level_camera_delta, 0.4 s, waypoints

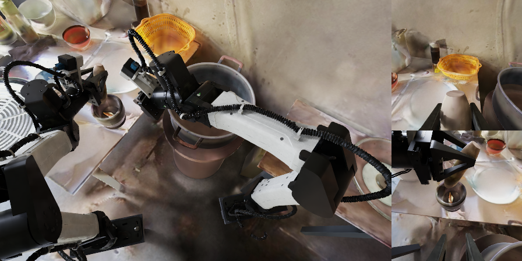R -131 508 332, -73 59 35, 44 0 90, 23. L -259 512 418, 39 10 92, 92 -3 -39, 34. Camera 727, 5 91 42, 100 -5 0

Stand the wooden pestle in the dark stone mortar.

R500500500500501500499 L502544499499500500466
